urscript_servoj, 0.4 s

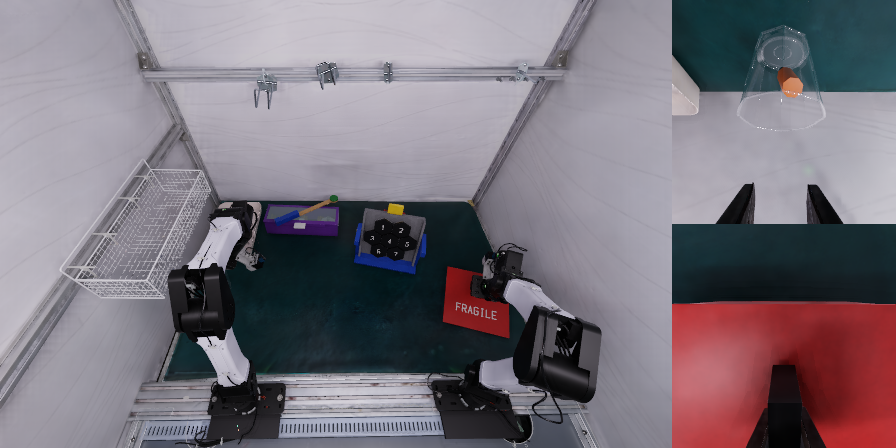R joints -22 80 41 -24 -2 -7, 291 -419 61, 43 -14 -89, -30 -96 0, 15. L joints 3 105 89 -72 -37 95, 343 428 167, 1 60 -80, -100 1 0, 29. Camera -133 64 887, 66 -1 -75, -2 -100 0
servoj([-0.3867, 1.3967, 0.7208, -0.4258, -0.0400, -0.1237]) # right
rq_move(214) # right
servoj([0.0559, 1.8254, 1.5609, -1.2553, -0.6464, 1.6551]) # left
rq_move(174) # left

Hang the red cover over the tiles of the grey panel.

servoj([-0.2366, 1.0743, 0.6572, -0.4047, 0.0513, 0.0167]) # right
rq_move(255) # right
rq_move(176) # left
